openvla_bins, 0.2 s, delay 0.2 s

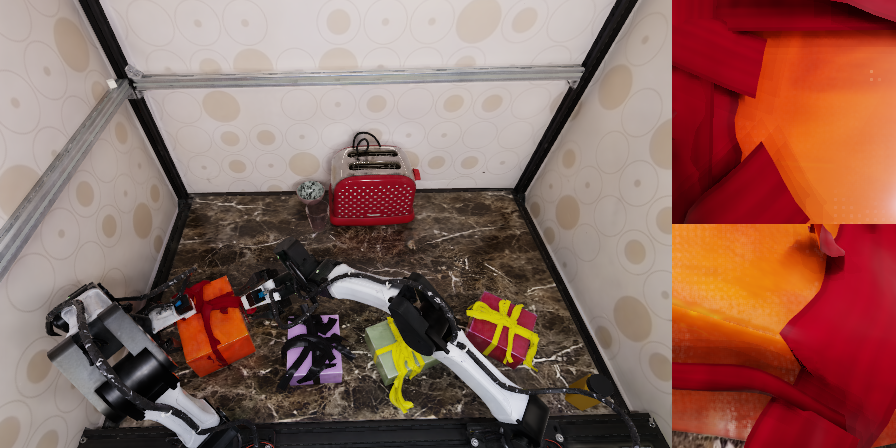R -217 201 900, -86 45 24, -43 -89 14, 70. L -377 258 830, 39 36 85, 48 71 -52, 70. Camera 877, 0 -64 -77

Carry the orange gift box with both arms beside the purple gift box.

132 121 121 128 128 128 183 128 119 114 128 128 128 183
